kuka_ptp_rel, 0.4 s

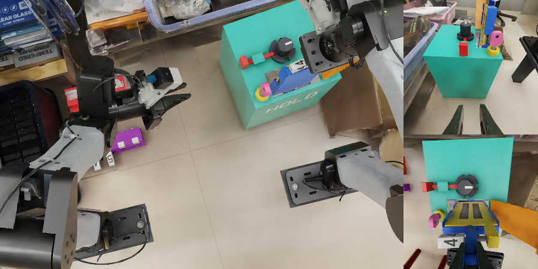R joints 2 69 68 -78 -5 -4, 215 -226 368, 18 9 -98, 12 -99 -7, 14. L joints -20 87 25 19 57 34, 232 17 270, 10 -92 -37, -99 -12 5, 21. Camera -8 36 1157, 16 -4 -99, -23 -97 0

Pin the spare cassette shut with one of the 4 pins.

R: PTP_REL {A1 1.48, A2 -0.44, A3 -1.85, A4 1.54, A5 0.85, A6 1.39}
R: GRIP(0.0)
L: GRIP(20.6)
